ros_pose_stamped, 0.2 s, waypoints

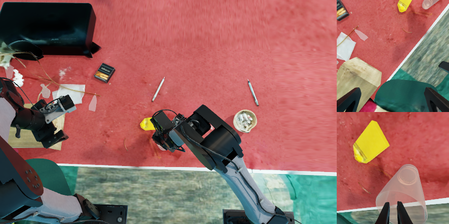R 296 58 108, 15 27 -95, -48 -82 -31, 13. L 271 384 348, 16 -22 -96, -80 -60 1, 91. Camera 50 21 1105, 35 1 -94, 4 -100 0
right_pose: {position: {x: 0.2955, y: 0.0579, z: 0.1082}, orientation: {x: -0.954, y: 0.256, z: -0.041, w: 0.150}}
right_gripper: {position: 0.0127}
left_pose: {position: {x: 0.2708, y: 0.3844, z: 0.3483}, orientation: {x: 0.887, y: -0.441, z: 0.121, w: 0.064}}
left_gripper: {position: 0.0912}

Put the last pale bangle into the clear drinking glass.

right_pose: {position: {x: 0.3045, y: 0.0328, z: 0.1525}, orientation: {x: -0.968, y: 0.212, z: -0.035, w: 0.128}}
right_gripper: {position: 0.0194}
left_pose: {position: {x: 0.2707, y: 0.3842, z: 0.3483}, orientation: {x: 0.887, y: -0.442, z: 0.121, w: 0.064}}
left_gripper: {position: 0.0920}
